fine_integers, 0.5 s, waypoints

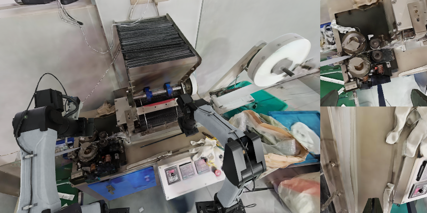R 338 -141 137, 16 6 -99, -95 -28 -17, 5. L 277 302 313, 45 1 -90, 1 -100 0, 92. Camera -73 -6 832, 65 -2 -76, -6 -100 -3
33830,-14074,13717,-23993,17926,-1360,508,27688,30192,31258,-30528,-69,-7183,9220

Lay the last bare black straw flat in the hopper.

33816,-14845,26823,-21306,16896,-4441,0,27686,30188,31265,-30528,-81,-7207,9220
